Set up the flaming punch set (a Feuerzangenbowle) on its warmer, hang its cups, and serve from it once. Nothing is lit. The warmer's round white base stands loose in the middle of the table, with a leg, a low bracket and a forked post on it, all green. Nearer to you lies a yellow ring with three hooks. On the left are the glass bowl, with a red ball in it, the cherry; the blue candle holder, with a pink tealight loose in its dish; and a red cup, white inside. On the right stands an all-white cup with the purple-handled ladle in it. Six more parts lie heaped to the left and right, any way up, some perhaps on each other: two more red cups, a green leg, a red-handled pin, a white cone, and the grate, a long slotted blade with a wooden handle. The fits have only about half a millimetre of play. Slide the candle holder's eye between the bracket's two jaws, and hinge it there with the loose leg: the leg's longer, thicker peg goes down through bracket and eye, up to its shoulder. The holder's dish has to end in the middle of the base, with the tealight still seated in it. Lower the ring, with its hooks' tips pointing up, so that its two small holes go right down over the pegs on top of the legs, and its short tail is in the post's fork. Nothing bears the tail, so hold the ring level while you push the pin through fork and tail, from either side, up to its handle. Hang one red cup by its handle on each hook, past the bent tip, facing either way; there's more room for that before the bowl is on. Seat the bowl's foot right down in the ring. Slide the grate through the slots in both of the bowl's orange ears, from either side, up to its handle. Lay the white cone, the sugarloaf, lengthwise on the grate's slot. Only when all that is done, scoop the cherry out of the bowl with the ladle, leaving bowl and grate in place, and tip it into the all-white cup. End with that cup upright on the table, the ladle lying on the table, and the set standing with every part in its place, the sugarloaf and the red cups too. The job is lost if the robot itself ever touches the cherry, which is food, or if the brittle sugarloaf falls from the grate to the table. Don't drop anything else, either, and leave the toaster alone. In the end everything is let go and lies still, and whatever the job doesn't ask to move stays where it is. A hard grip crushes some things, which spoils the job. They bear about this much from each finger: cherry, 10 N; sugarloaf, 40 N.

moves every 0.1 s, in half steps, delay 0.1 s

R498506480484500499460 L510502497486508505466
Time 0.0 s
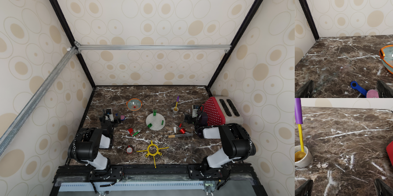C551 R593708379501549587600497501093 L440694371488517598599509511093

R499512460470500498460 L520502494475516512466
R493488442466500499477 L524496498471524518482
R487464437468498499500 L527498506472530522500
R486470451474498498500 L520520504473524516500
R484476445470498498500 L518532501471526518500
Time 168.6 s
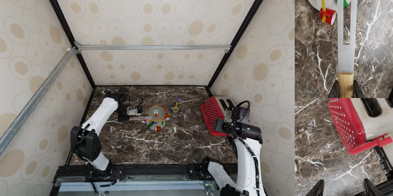C551 R615667330521585549592499462060 L474682349519598504512502401019

L445490540503502492500
L436494547506498494500
L441498545506502494500
L462496531506506494500
L478508526506504494500
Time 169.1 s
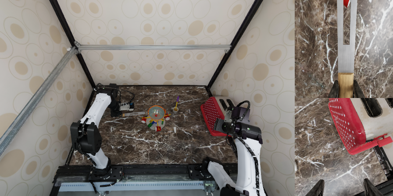C551 R615667330521585549592499462060 L461682358520598505516502401019

L489516519506500494500
L495514516506500494500
L509516507504500494500
L522514498499502492500
L530512494497502492500
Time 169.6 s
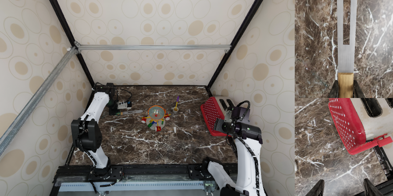C551 R615667330521585549592499462060 L457685362519598507517504401019

L526508494500502494500
L528506494500502494500
L526504494500500494500
L526502494500500494500
L528502494500502494500
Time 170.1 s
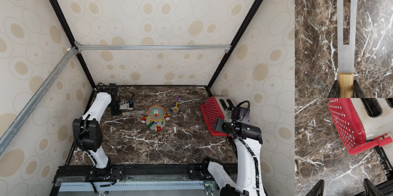C551 R615667330521585549592499462060 L461686362520598506516503401020

L528502496500502494500
L522502496502502494500
L516500497502500494500
L510498497502500494500
L510498495502500494500
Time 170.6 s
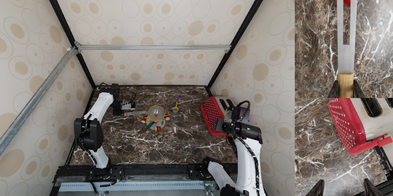C551 R615667330521585549592499462060 L463686361520598505515503401020

L510498495
L510498495
L508498495
L506496496
L506494498
L502492498
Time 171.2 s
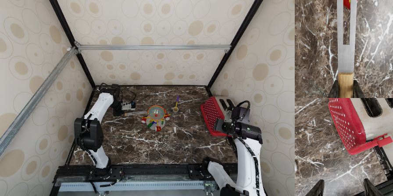C551 R615667330521585549592499462060 L464687361522597505515502401020

L502492498
L500492498
L500496500
hold
hold
